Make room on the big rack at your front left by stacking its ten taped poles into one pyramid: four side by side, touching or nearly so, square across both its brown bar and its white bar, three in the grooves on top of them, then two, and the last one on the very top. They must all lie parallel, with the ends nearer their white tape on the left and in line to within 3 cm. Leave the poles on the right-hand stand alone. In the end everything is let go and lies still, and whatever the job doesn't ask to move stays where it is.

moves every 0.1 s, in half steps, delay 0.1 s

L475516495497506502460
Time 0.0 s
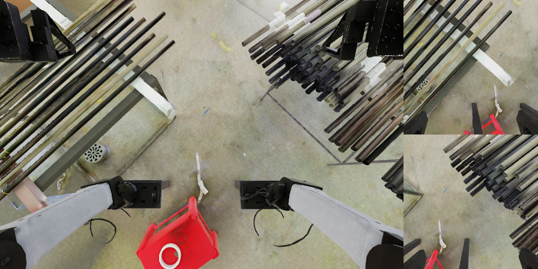C577 R567562300500588547600501498095 L430563303502589546600498500095

L448530492492510503460
L448532492492512503460
L449536493494518502477
L451540492494524502486
L441544492493526500500
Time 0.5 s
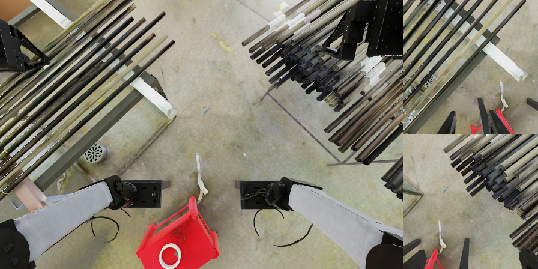C577 R567562300500588547600501498095 L420569301501591542600500499034

L436548495491528501500
L439550496492532503500
L441550494492532503500
L439550493492534503500
L438552494492534503500
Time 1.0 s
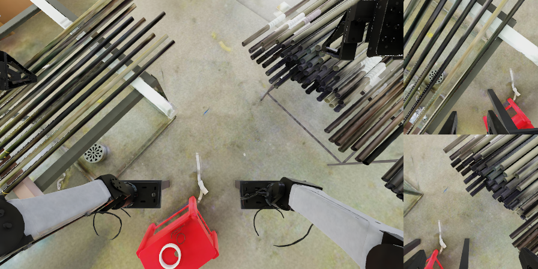C577 R567562300500588547600501498095 L405578298503594534599501488033

L439554493492532503500
L441556492489532502500
L441558492489534502500
L440558490488532503500
L437560489487532506500
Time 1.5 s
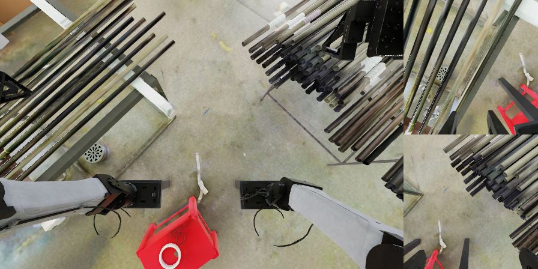C577 R567562300500588547600501498095 L391591296507597524596500471033

L436558488488534508500
L436558488487534509500
L438562487484534508500
L439564488482534510500
L442558489485534510500
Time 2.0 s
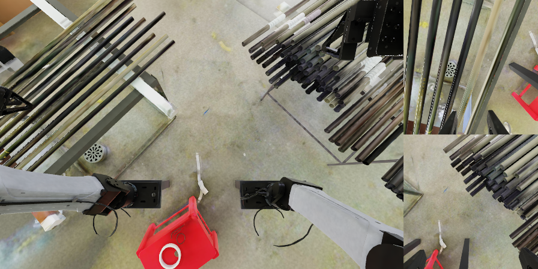C577 R567562300500588547600501498095 L380603294507599514590500456033

L445562487483536511500
L448564487481536511500
L457556490482532510500
L467556491486524505500
L474548491491518504500
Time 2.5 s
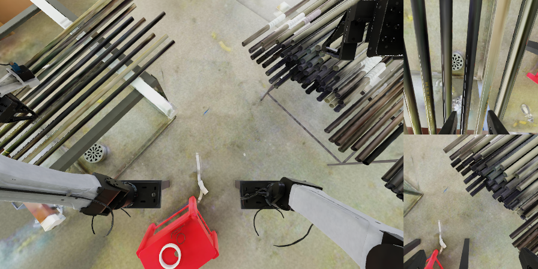C577 R567562300500588547600501498095 L370618293503600502579499438033

L482544491494512502500
L489544488493508500500
L495538486493506497500
L499534488495504496500
L502530489495502496500
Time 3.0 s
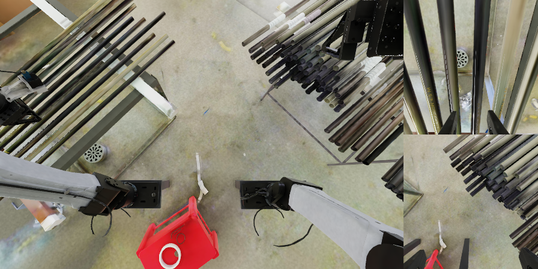C577 R567562300500588547600501498095 L367623293499600501576501434033

L504530488496502493500
L505532487496502493500
L507532486496500493500
L508532487496500493500
L508526487496500493500
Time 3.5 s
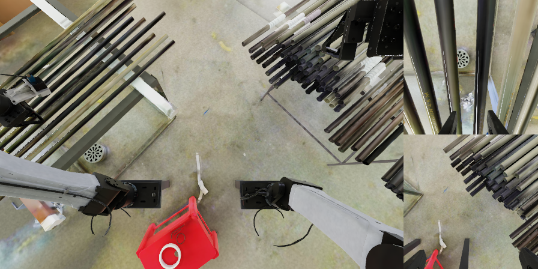C577 R567562300500588547600501498095 L366627293499600501575502434033

L507520488496500493500
L508516487496500493500
L510514486494500492500
L510514486494500492500
L512514485494500492500
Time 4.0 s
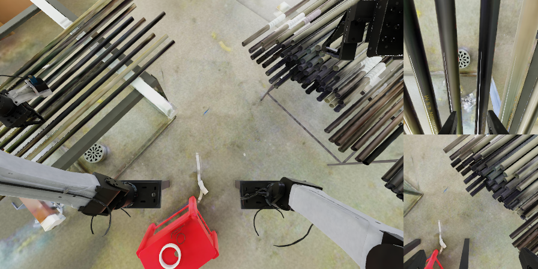C577 R567562300500588547600501498095 L366628293498600501575502434033

L512512485494500492500
L511510488494500492500
L513510487494500492500
L513510487494500492500
L513510487494500492500
L513510487494500492500
L513510487494500492500
L511510488496500493500
L509506489497500495500
L507504493
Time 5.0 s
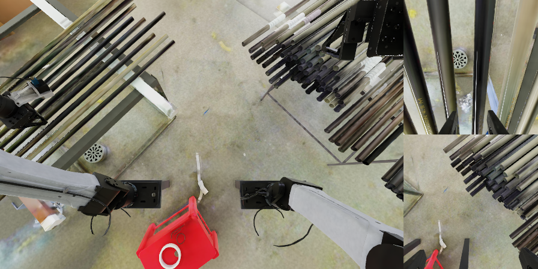C577 R567562300500588547600501498095 L366629292500600500575500434033

L507502496
L507502496
L507502496
L505502497
L505502497
L505502497
L505502497
L505502497
L505502497
L505502497
L503502498
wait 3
L505520497
L505538494
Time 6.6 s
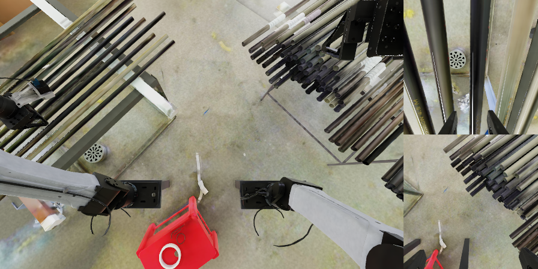C577 R567562300500588547600501498095 L367630291501600499575498434033

L503546498
L493542504
L488528511503502505500
L486516512504502507500
L488506511504502507467
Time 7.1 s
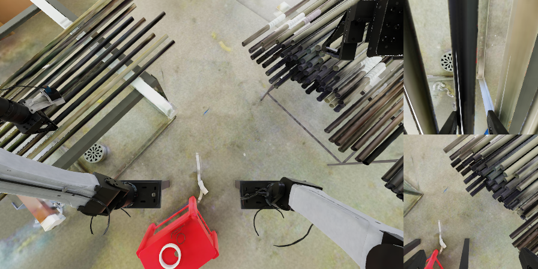C577 R567562300500588547600501498095 L369637290504600497575495434033

L491502508503500505467
L495502506502500503485
L493500504502500503484
L495500506502500503484
L495478506
L495456506
L493432504
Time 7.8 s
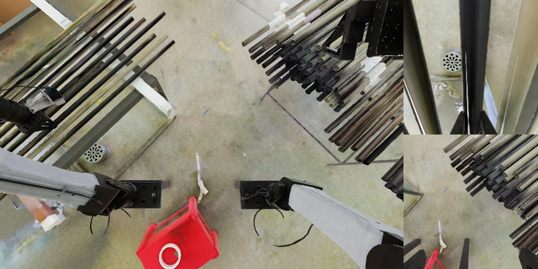C577 R567562300500588547600501498095 L369638290504600497575495434016

L491408508
L515408497504500507490
L544416482504500507490
L555434475503502505490
L566460470
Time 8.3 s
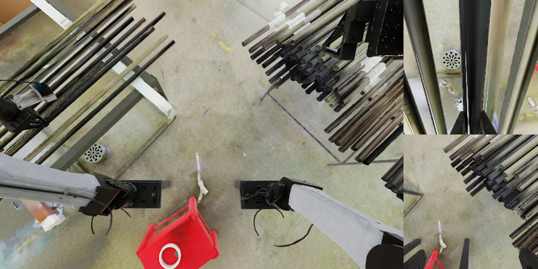C577 R567562300500588547600501498095 L373626287503600497575496434016

L570478472
L575488471
L542482491507498507490
L526490499510496510490
L519498504510496510490
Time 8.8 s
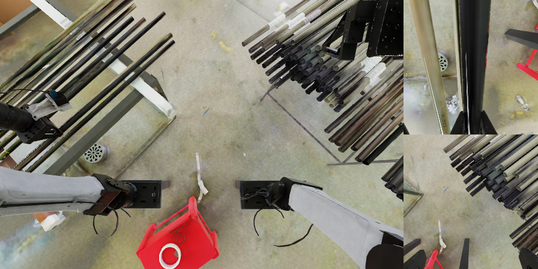C577 R567562300500588547600501498095 L386626280505600495573493432016

L528506498508496509490
L523502501508498509490
L508494509510498510490
L500496514510498510490
L496498515510498510490
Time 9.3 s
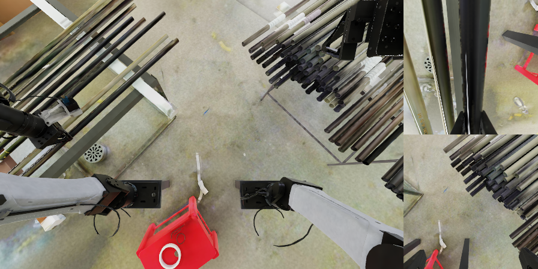C577 R567562300500588547600501498095 L392629277506600495573492432016

L496502515508496509490
L496502515508496509490
L494502516508498509490
L496506515508498509490
L495500513507498507490
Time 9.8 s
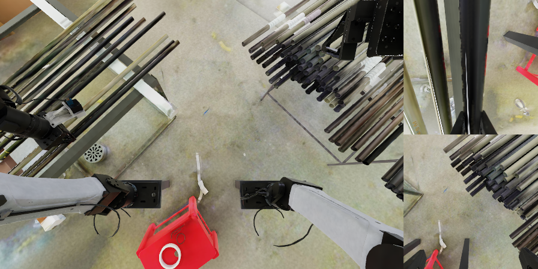C577 R567562300500588547600501498095 L393632276505600496574494433016

L493496514507498507490
L491490516507498507490
L493490514507498507490
L493490514506498505490
L495490513506498505490
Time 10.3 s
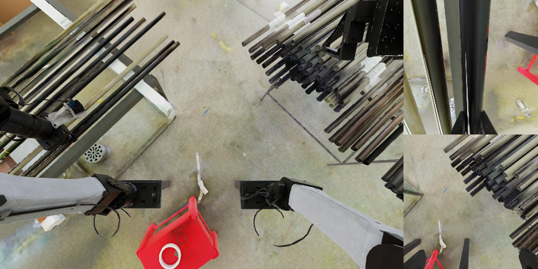C577 R567562300500588547600501498095 L392633277504600496574495433016

L495490513506498505490
L495490513506498505490
L495490513506498505490
L495490513506498505490
L496490512506498505490
L497490509505498504490
L497492507
L498496504
L498496504
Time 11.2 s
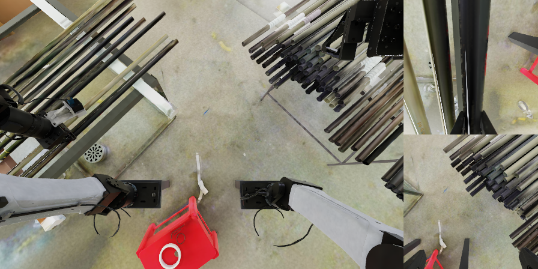C577 R567562300500588547600501498095 L392632278502600498574497433016

L498496504
L498496504
L498496504
L498496504
L498496504
L499496503
L499496503
L499498503
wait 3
L501508502
L503516501
L503522501500502500490
L505524497
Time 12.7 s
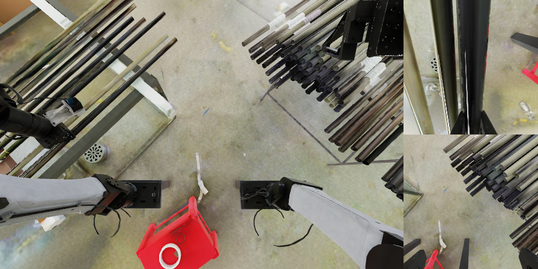C577 R567562300500588547600501498095 L391632279501600500575499433016

L505526497
L505528497
L505528497
L507528496495502496490
L507526496495502496490
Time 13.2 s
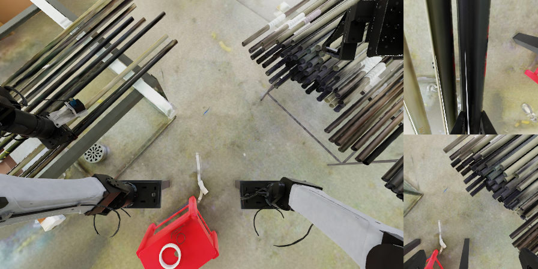C577 R567562300500588547600501498095 L391635279500600501575501433016

L507524496495502496490
L507520493495502496490
L507518493495502496490
L509516492495502496490
L509516492495502496490
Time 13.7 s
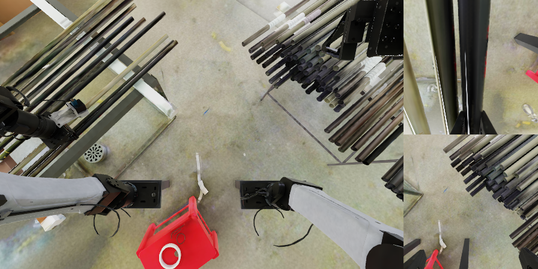C577 R567562300500588547600501498095 L391636279499600501574501433016

L509516492495502496490
L509516492495502496490
L507514493495502496490
L507514493495502496490
L507514493495502496490
L507514493495502496490
L507514493495502496490
L507514493495502496490
L505510494
L502504496
hold
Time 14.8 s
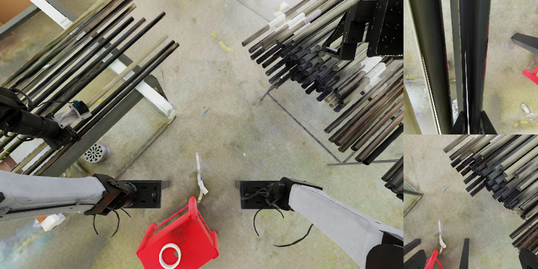C577 R567562300500588547600501498095 L392637278501600499574499433016

hold
L501502497499500498514
L501502497499500498507
L501502497499500498506
hold
hold
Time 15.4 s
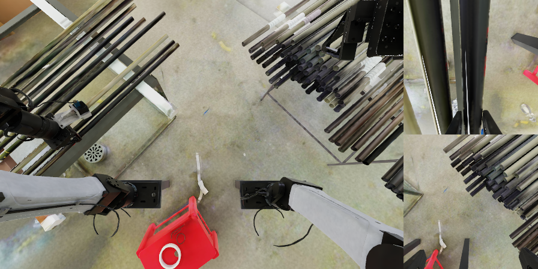C577 R567562300500588547600501498095 L392638278501600499574499433023

hold
hold
L500476500
L500454500
L498430501
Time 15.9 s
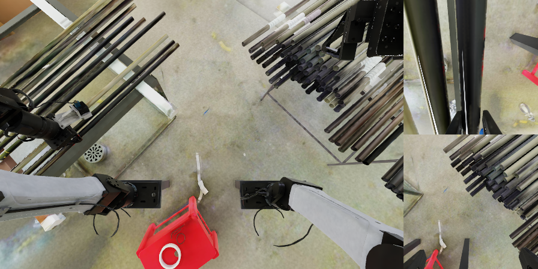C577 R567562300500588547600501498095 L393637278502600498574497433023

L496410505
L488426511502500503540
L481450518501498502540
L476484521500498500540
L476502521499498498532
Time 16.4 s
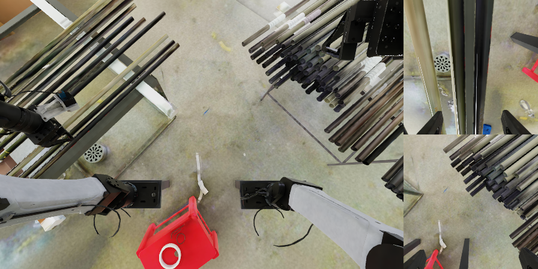C577 R567562300500588547600501498095 L390626281501600500574499433067

L478510517499500498523
L483510514500500500507
L485510513
L485510510
L485512510503498505500
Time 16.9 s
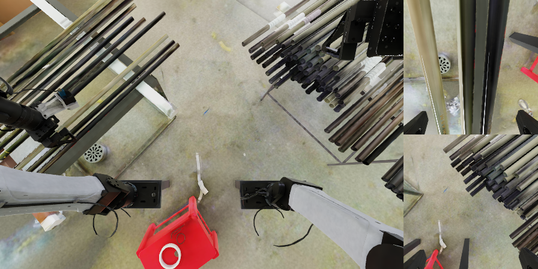C577 R567562300500588547600501498095 L388629282504600497574495433094

L487514509503498505500
L490516507
L493518504
L494512502
L496508501
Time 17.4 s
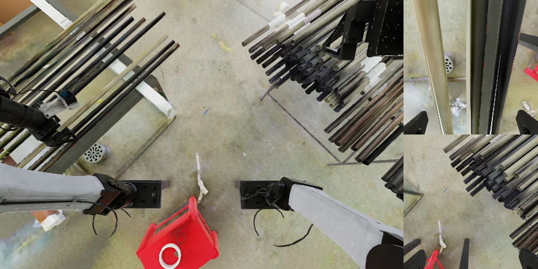C577 R567562300500588547600501498095 L386632284502600498574497433094

L496504501
L497502499
hold
hold
hold
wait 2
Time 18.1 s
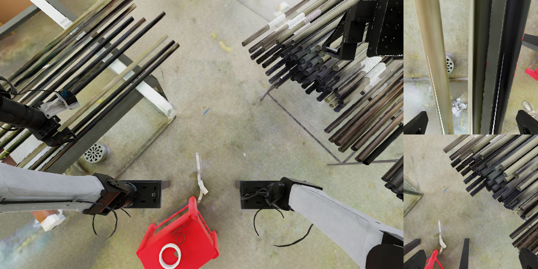C577 R567562300500588547600501498095 L386632284502600499574498433094

hold
hold
hold
L499510498
L499518498
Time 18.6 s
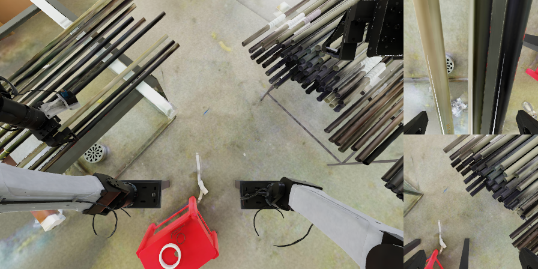C577 R567562300500588547600501498095 L386633284502600499574498433094

L499524498
L497518499
L496516501
L496516501
L497518499
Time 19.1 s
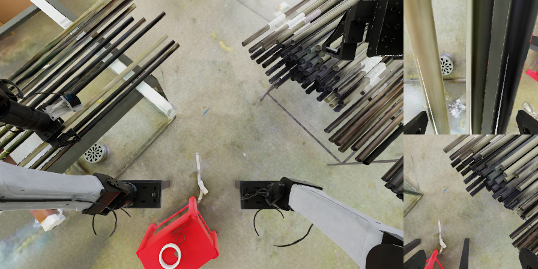C577 R567562300500588547600501498095 L386636284502600499574498433094

L497518499
L497514499
L496510501
L497508499
L497506499
